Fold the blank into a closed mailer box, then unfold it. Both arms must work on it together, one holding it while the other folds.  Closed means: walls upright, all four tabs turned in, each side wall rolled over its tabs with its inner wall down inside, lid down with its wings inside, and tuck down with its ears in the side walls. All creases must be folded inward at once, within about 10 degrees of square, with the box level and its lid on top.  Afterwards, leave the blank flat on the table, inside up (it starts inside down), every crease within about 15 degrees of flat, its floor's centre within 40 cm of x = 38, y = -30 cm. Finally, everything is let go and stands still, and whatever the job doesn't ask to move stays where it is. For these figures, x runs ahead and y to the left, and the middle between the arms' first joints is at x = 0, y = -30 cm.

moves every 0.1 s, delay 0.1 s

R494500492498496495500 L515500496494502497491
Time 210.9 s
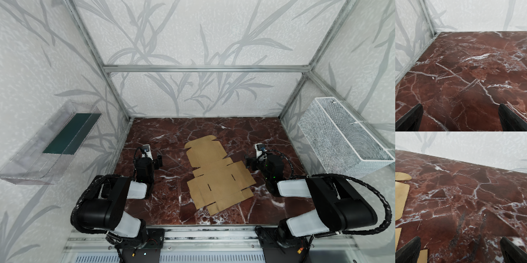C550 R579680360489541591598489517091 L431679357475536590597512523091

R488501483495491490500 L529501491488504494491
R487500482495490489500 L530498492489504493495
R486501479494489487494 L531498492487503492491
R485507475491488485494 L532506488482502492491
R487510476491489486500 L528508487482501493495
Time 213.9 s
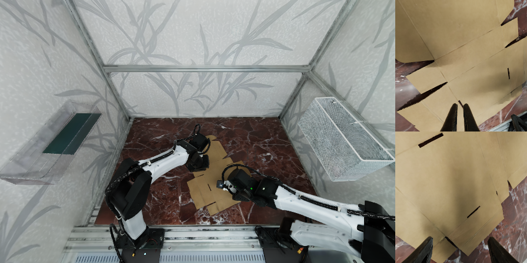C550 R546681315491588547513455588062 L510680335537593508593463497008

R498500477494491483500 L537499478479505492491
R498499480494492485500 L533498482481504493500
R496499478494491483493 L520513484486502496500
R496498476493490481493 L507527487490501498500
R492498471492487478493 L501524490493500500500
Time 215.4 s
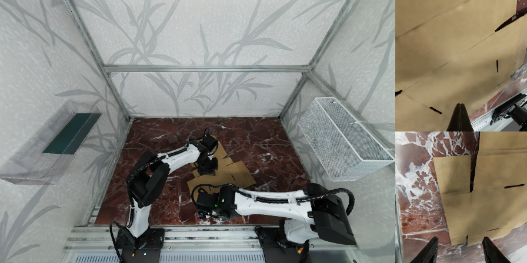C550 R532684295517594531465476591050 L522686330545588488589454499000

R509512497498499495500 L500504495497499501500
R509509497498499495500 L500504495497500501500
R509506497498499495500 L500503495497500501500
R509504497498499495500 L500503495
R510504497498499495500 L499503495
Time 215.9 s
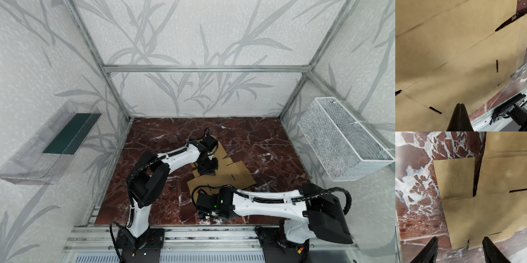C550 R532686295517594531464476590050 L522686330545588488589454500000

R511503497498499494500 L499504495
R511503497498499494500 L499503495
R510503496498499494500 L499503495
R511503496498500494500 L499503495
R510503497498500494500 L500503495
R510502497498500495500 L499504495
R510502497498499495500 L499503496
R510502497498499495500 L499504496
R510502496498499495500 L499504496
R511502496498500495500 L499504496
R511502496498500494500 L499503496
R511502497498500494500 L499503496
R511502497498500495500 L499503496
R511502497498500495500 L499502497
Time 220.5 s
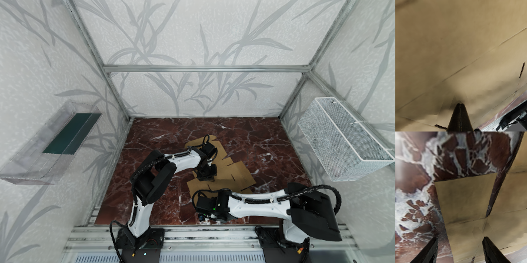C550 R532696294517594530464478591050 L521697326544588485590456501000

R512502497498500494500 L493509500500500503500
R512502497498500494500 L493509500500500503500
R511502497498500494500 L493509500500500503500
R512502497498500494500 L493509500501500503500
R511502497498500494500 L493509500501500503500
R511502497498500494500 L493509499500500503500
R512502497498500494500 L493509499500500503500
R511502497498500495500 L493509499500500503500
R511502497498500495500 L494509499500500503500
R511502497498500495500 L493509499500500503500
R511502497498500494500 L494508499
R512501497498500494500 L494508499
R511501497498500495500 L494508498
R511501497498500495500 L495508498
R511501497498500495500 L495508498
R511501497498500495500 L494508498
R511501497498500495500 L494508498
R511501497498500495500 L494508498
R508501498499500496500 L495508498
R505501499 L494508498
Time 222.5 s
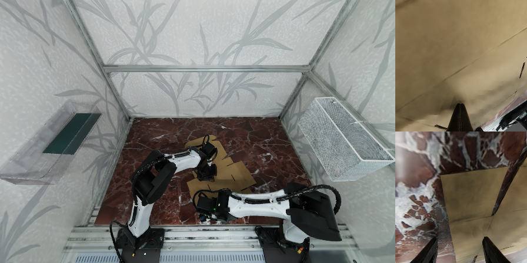C550 R533697294519594529464480591050 L521697326544588485590456501000

R503501500 L495508498
R502501500 L495508498
R502501500 L495508498
R501501503 L495508498
R501501506501499499500 L495508498
R500501509 L495508498
R499500507 L495508498
R498502505 L495508498
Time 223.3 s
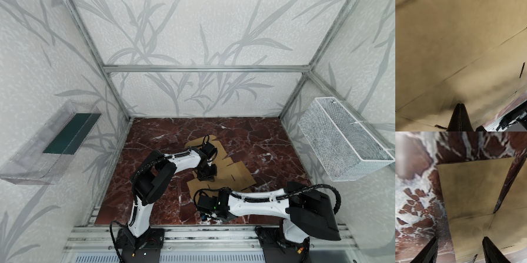C550 R535697295521594528464481591050 L521697326544588485590456501000

R497503503 L495508498
R497505503 L495508498
R497506503501499500500 L495508498
R497506503 L495508498
R497506503 L495508498
R497506503 L495508498
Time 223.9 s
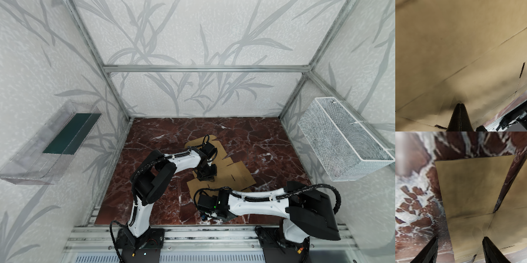C550 R535697295521594528463481591050 L521697326544588485590456501000

R497506503 L495508498
R497506503 L495508498
R497506503 L495508498
R497506503 L495508498
R497506503 L495508498
R497504503 L495508498
R497503504 L494508498
R497501504502500500500 L495508498
R496500505 L495508498
R495500507503500500500 L495508498
R494500510504500501500 L494508498
R493499512504500501500 L495507498
R492499515505500501500 L495508498
R491498515506500502500 L495508498
R490498515507500502500 L495508498
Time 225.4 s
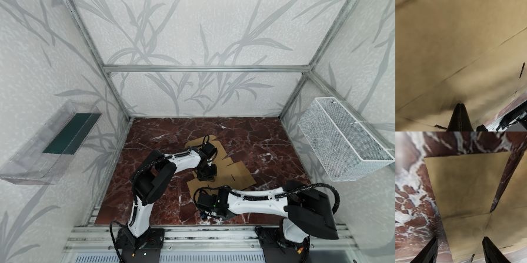C550 R535697296522593528463481591050 L521697326544588485590456501000

R489497515507499503500 L495508498
R488497515507499503500 L495508498
R489497513507500503500 L495508498
R489497510506500503500 L495508498
R490497510505500503500 L495508498
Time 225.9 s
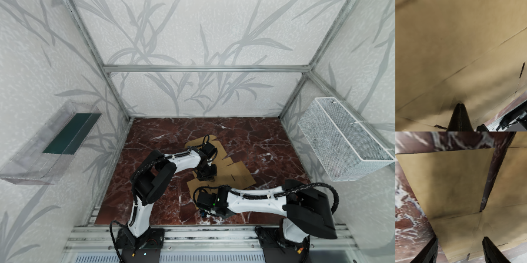C550 R534697298522593531463479590050 L521697326544588485590456501000

R490496510506500503500 L495508498
R490495511506500503500 L495508498
R490495512507500503500 L495507498
R490494511506500503500 L495508498
R490492511506500503500 L495508498
R490491511506500503500 L495508498
R490489511506500503500 L495508498
R490488511506500503500 L495508498
R490486511506500503500 L495508498
R490487511506500503500 L495508498
R490488511506500503500 L495507498
R490489511506500503500 L495508498
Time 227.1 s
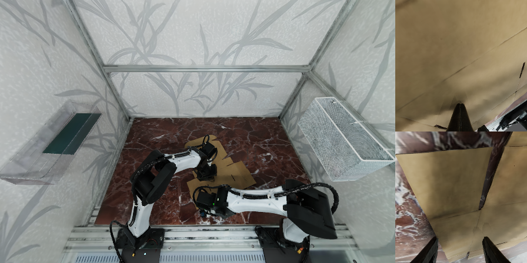C550 R534696298522592531462479590050 L521697326544588485590456501000

R490490511506500504500 L495508498
R490490511506500504500 L494508498
R490490511506500504500 L495508498
R490490511506500504500 L495508498
R490490511506500504500 L495508498
R490490511506500504500 L495508498
R490491510506500504500 L495508498
R490492510506500504500 L495508498
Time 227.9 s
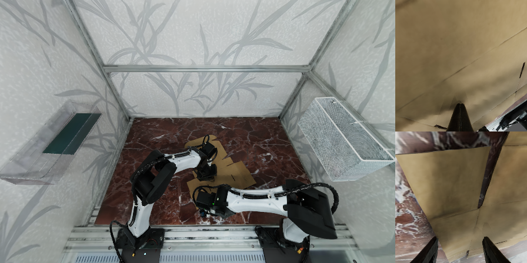C550 R534695299523592531462479590050 L521697326544588485590456501000

R491493510505500504500 L495508498
R491493509505500504500 L494508498
R490493509505500504500 L495508498
R490494509505500504500 L495508498
R491494509505500504500 L495508498
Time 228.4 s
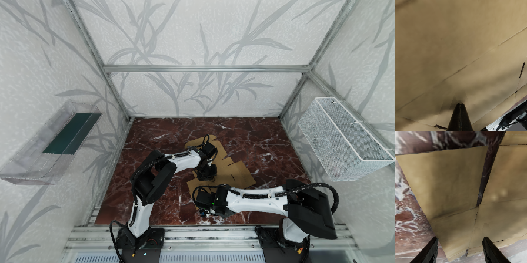C550 R534695299523592531462479590050 L521697327544588485590456501000

R491495509505500504500 L494508498
R491495509505500504500 L494508498
R491495509505500504500 L495508498
R491495509505500504500 L495508497
R491495509505500504500 L495508497
R491495509505500504500 L495508498
R492495508505500504500 L494508498
R492496507504500504500 L494508497
R493497506503500504500 L494508497499500503500
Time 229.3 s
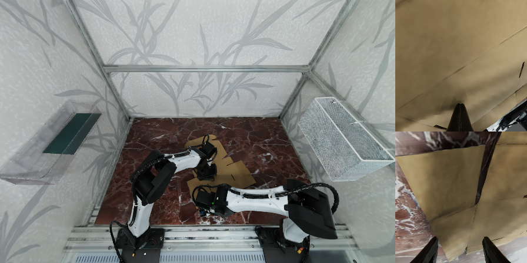C550 R534694300523592533462477590050 L521697327544588485589455501000

R493499504502500503500 L494508496499500503500
R493499504502500503500 L494508495499500503500
R493499504502500503500 L494508495499500503500
R496499498504500504500 L494507495499500503500
R498498493506500505500 L494507495499500503500
R501498488507500506494 L494508495499500503500
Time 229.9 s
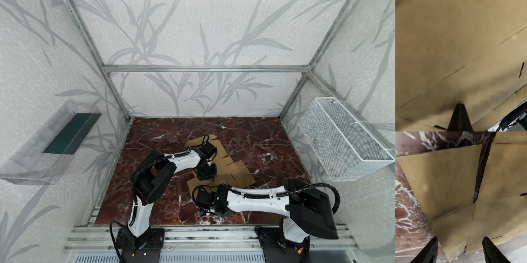C550 R534693300522591535462475589050 L521697327545588486589455501000

R505500483507501506494 L494507495499500503500
R507504481508502505493 L494508495499500503500
R510507481509502504500 L494507495499500503500
R513510482511502503495 L494507495499500503500
R515510484511502503500 L494507495499500503500
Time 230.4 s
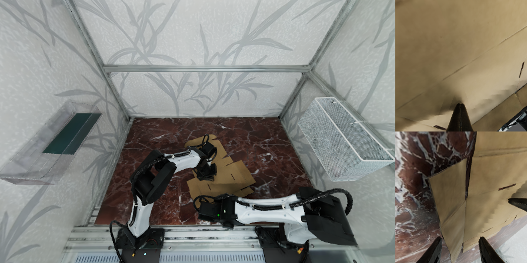C550 R531690298512587549465458584041 L521697327545588486589455501000

R515509486512502504495 L494507495499500503500
R514508487513503504500 L494507495499500503500
R513509490513503504500 L494507495499500503500
R512512494513503504500 L494508495499500503500
R514515497514503503500 L494507495499500503500
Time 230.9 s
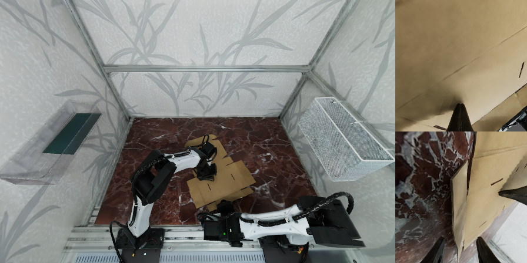C550 R532690295503574567471437572035 L521697327545588486589455501000

R514518498514502502500 L494507495499500503500
R512517502509501500500 L494508495499500503500
R510514507504501498500 L494508495499500503500
R507511510500501497500 L494507495499500503500
R507512511498500495500 L494507495499500503500
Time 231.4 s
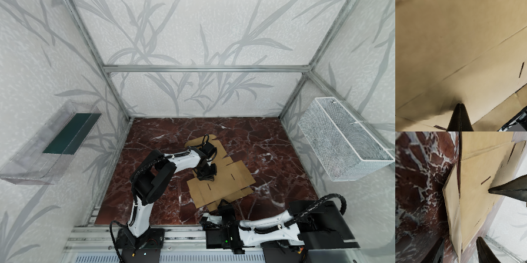C550 R531691297499563578478424561035 L521697327545588486589455501000

R509510506498499493495 L494507495499500503500
R510508502499498493495 L494507495499500503500
R511511499499498493482 L494508495499500503500
R512514499499499493484 L494508495499500503500
R512515500500499494491 L494508494498500504500
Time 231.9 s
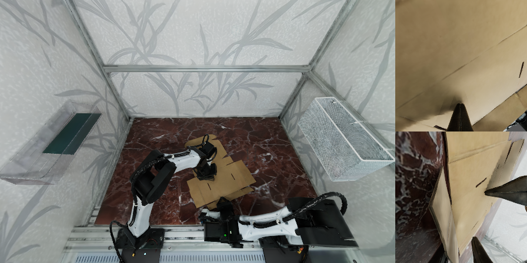C550 R530691300499562578478423561024 L522697328545588486589455501000

R511516502500500496483 L493508493498500504500
R511517502501500496484 L493508493498500504500
R510516503501500496500 L493508492497500504500
R510513502501501497500 L493508491497501505500
R510511501 L493508490497501505500
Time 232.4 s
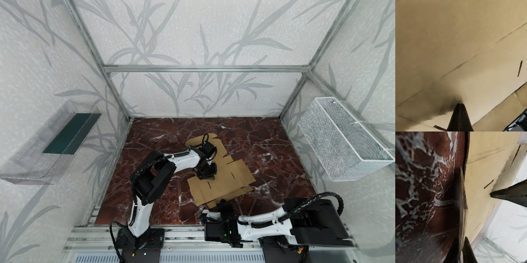C550 R531694300499562579475424560002 L522697329546588488589454501000

R510511501 L493508490496501505500
R510511500 L493508490496501504500
R511511500 L493508489496501504500
R511511500 L493508490496501504500
R511511500 L493508490496501505500
R511511500 L493508490496501504500
R511511500 L493508490496501504500
R510511500499502497498 L493508489496501505500
R510511499499502497498 L492508489496501505500
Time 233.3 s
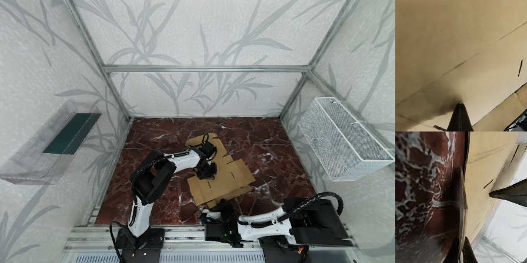C550 R531694301499561579476423559002 L522697329546588489589454500000

R510511499499502497498 L492508489496501505500
R510511499498502497498 L492508489496501505500
R510511498498501497498 L492508489496501505500
R511511498498501497498 L492508489496501505500
R511511498498501497498 L493507489496501504500
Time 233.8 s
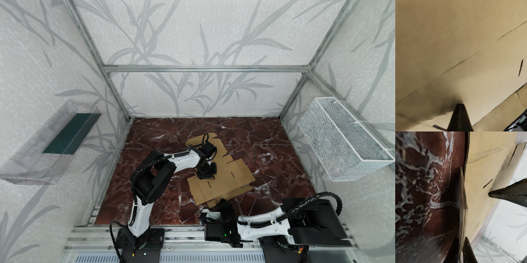C550 R531694301499560580476422558002 L522697330546588489589454500000

R510511498497501497498 L493507489496501504500
R511510498497501497498 L493507488496501504500
R511510498497501497498 L493507488496501504500
R508508498498501497514 L493507489496501504500
R506505498498500498506 L493507488496501504500
R503503498498500498507 L493507489496500504500
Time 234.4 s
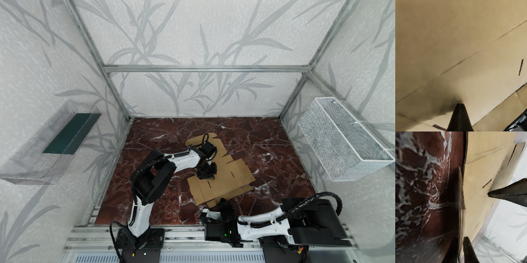C550 R531694301499560580477422558004 L522697329546588489589454500000

R501502496498499498500 L493507489495500504500
R504503498497499497500 L493507489496500504500
R506506500496499496500 L493507489496500504500
R508508502495500495500 L493507489496500504500
R509509503495500495500 L493507489496500504500
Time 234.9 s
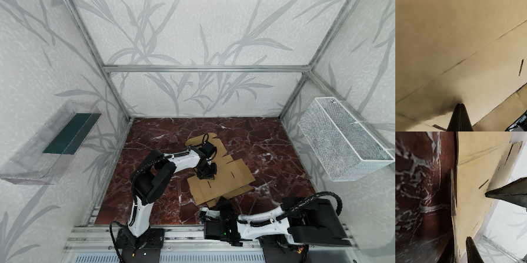C550 R530693303499559581478421557011 L522697329546588489589454500000

R508508502496500496500 L493507489496500504500
R508509502496499496500 L493507489495500504500
R509509503496500495500 L493507488495501504500
R509509502497500495500 L493507488495500504500
R508508500497499496500 L493507489496500504500
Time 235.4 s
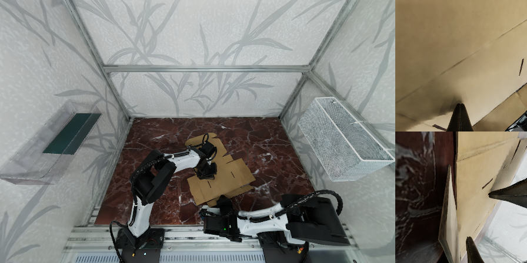C550 R531695305501561579477423560011 L522697330546588489589454500000

R507507499498499496500 L493507489496500504500
R507507498498499497500 L493507489496500504500
R507506497498499497500 L493507489495500504500
R507506497498499497500 L493507489495500504500
R507506497498499497500 L493507488495500504500
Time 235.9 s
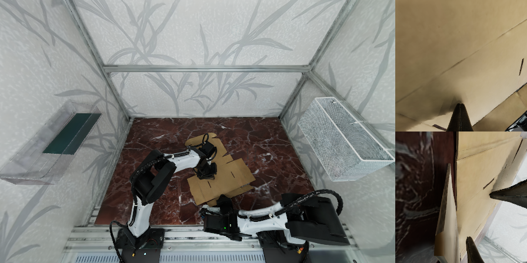C550 R531695305501562579477423560011 L522697330546588489589454500000

R507506497498500497500 L493507489496500504500
R507506497498500497500 L493507489496500504500
R507506497498500496500 L493507489496500504500
R507506497498500496500 L493507489495500504500
R507506497498500496500 L493507488495500504500
R507506497498499497500 L493507489495500504500
R507506497498500496500 L493507489496500504500
R507506497498500496500 L493507489496500504500
R507505497498500496500 L493507489496500504500
R507505497498500497500 L493507489495500504500
R507505497498500497500 L493507489495500504500
R506505497498500497500 L493507489496500504500
R507505497498499497500 L493507489496500504500
R507505497498500497500 L493507489496500504500
R507506497498500496500 L493507489495500504500
R507505497498500496500 L493507489495500504500
R507505497498499497500 L493507489496500504500
R507505497498500497500 L493507489496500504500
R507506497498500497500 L493507489496500504500
R507506497498500496500 L493507489495500504500
R507506497498499496500 L493507488495500504500
R507506497498499496500 L493507489496500504500
R507505497498500496500 L493507489496500504500
R507505497498500497500 L493507489496500504500
R507506497498500496488 L493507489495500504500
R507506497498500497488 L493507489495500504500
R506503499 L493507488495500504500
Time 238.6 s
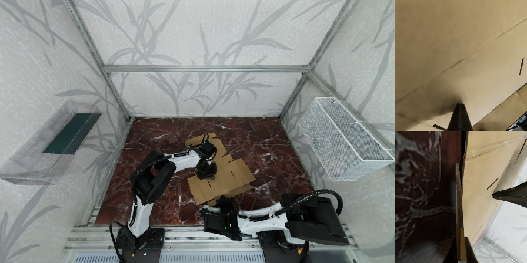C550 R532696305501563578476425561002 L522697330546588489589454500000

R505503499 L493507488495500504500
R505503499 L493507489496500504500
R505503499 L492508489496500504500
R505503499 L496497495498500502500
R505503499 L500486500500500500500
R505503499 L493473502
R505503499 L487460504
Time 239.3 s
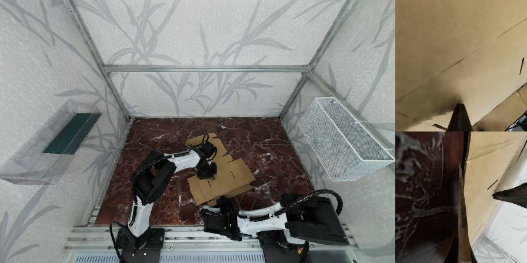C550 R532696305501563578475425561002 L522697329545588488589455500000

R505503499 L482448507
R505504498 L489450511504500497500
R503504497498499498499 L487449522508500494500
R501504497498498498498 L481454527508500493500
R500503497498498498498 L472457530508500493500
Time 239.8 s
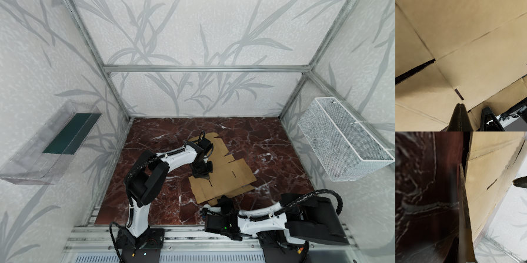C550 R533695306502561579477423560002 L513691328539590482592461502000

R500503497498498498498 L479459527508500492500
R500503497497498498498 L481458526509502491500
R500503497497498498498 L481456526509502491500
R500503497497498498498 L478454527509502491500
R499503497497498498498 L481457526509501492500
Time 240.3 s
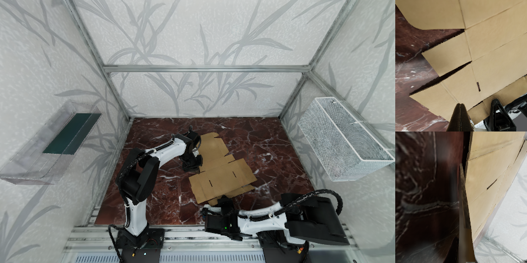C550 R533696306502561579477423560002 L500686334539590482592461504000

R499503497498498498498 L484459523509502492500
R499503497498498498498 L488461519509503492500
R499503497498498498498 L489463519509502492500
R499503497497498498498 L490465519509501492500
R499503497498498498498 L493466518509501493500
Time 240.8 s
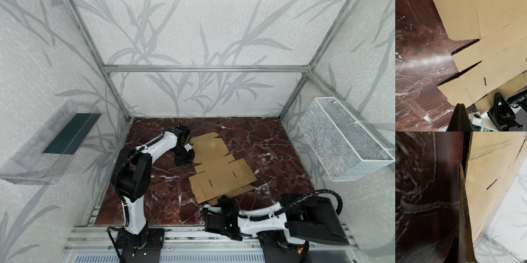C550 R533696306502561579477423560002 L491681339540590482592460504000

R499503497498498498498 L496467517509501493500
R499503497498498499498 L498469517509501493500
R499503497498498499498 L498471517509500493500
R499503497498498499498 L498472517509500493500
R499503497498498499498 L498472517509500493500
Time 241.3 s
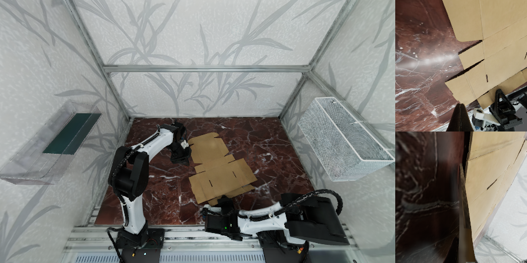C550 R533696306503561579477424560002 L487679340540590482592460502000

R499503497497498498498 L500473516509500493500
R499503497498499499498 L502475515508500494500
R499502497 L504476514508499494500
R498502497 L505476514508499494500
R498502498 L505478514508499494500
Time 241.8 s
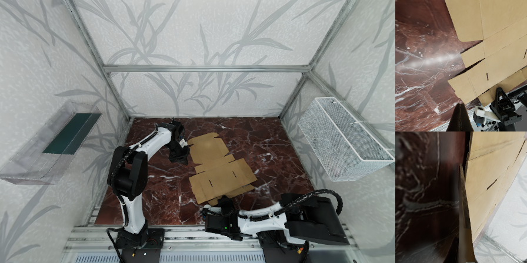C550 R533696306503561579476424560002 L486677341540590482591459502000

R498502498 L505478514508499494500
R498502498 L505478515509499494500
R498502497 L505478515509499494500
R498502497 L505478515509499494500
R498502498 L505478515509499494500
R499502498 L505478515509499494500
R499502498 L505479514508499494500
R498502498 L504482511507499495500
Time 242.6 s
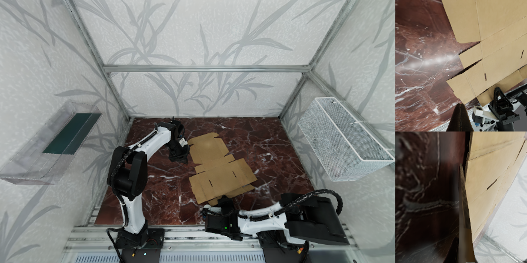C550 R533696306503561579476424560002 L486676342542589483591458502000

R498502498 L503488506505500497500
R498502498 L502493503503500498500
R498502498 L501495503
R498502498 L501495503
R498502498 L501495503
R499502498 L501495503
R499501499 L501495503
R499501499 L501495503
R499501499 L501496502
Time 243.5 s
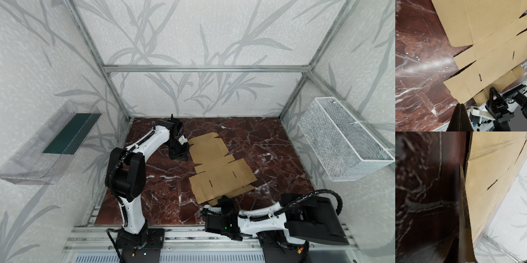C550 R533696305503562579476424560002 L487673344544589487589455501000

R498501498 L501497501
R498501498 L500499501
R499501499
R499501499
R499501499
R497490502 L488500509504495500514
R496479506501499501498 L475501518508490501509
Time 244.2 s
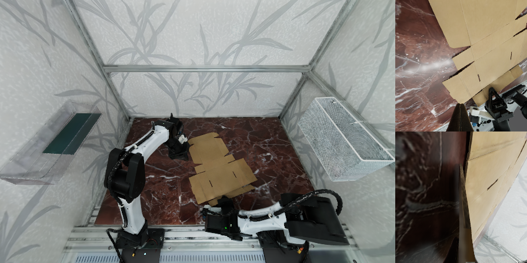C550 R533696305503562579476424560002 L487672344545588488589455500000

R495476507 L473502518509489501506
R495467510503499502498 L469505520510487502505
R495463512505499502498 L468508522510486503507
R496467511505499501498 L472510520508487503505
R498462513506501502498 L468509523510485503509
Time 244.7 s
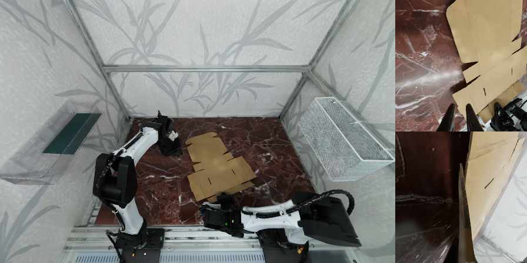C550 R531688308501562578476424560002 L476670352547588507588453506015

R499457515507502501498 L467508525511485503509
R500458515507502502498 L471508521510486503500
R501454516508503503498 L468506525511485503509
R503452517509503502498 L467506527512484503508
R503457516509503501498 L470507524510486503500
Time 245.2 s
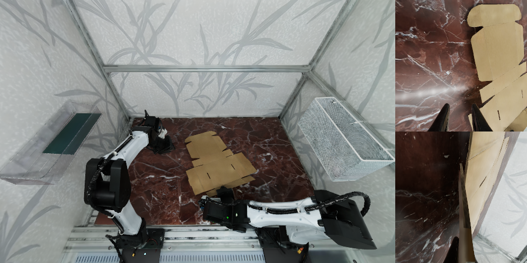C550 R530677311500560580479422559002 L464671360543586526586452515029

R502453517509503502498 L467506526511485503509
R503451517509503502498 L466506528512484503509
R503455515509503502498 L470505524511486502505
R503452517508506507498 L480504517508490502500
R503450518507509511498 L491503510505494502500
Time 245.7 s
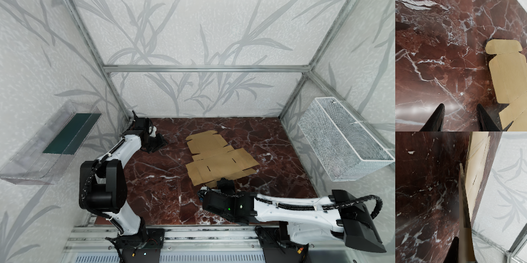C550 R529664316500557582483419556002 L452672368536583543584451523039

R504455517506510512498 L497503505503496502500
R503452516506511515498 L497505502501497502500
R504452516505512516498 L498506501500497502500
R504457514505510515498 L498507501
R504455515505511517498 L498507501
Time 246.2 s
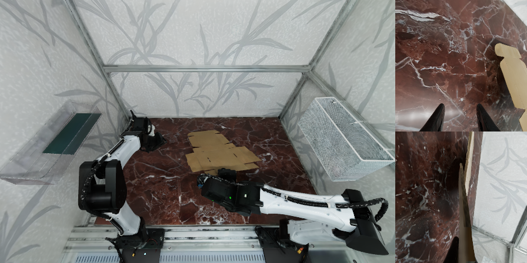C550 R528650322501554584500416554002 L451671370535581547584450524039

R504455514504511517498 L498506500
R503458513504510516498 L498506501
R502467512503510518498 L499506500
R502481511501510519498 L499506501
R501484512500510522498 L498506500
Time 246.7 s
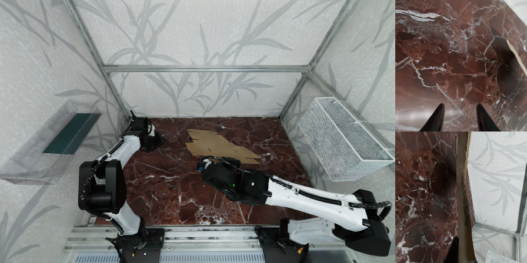C550 R528638327502553585519416551002 L451671370535581547584450524039

R499482513500511524498 L498506501
R497481513501511526498 L498506500
R495479514501511527498 L499506500
R494480514501511528498 L499506500
R492478515502511529498 L499506501
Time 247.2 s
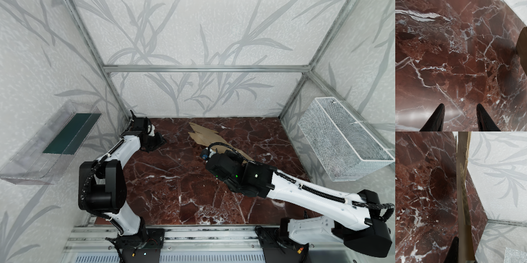C550 R529635331501556583542424550002 L451671370535581547584450524039

R491479515502511529498 L498506501
R491478515502511529498 L498506501
R491481514501510529498 L498506500
R491483511501509530498 L499506500
R492485509500509530498 L499506501
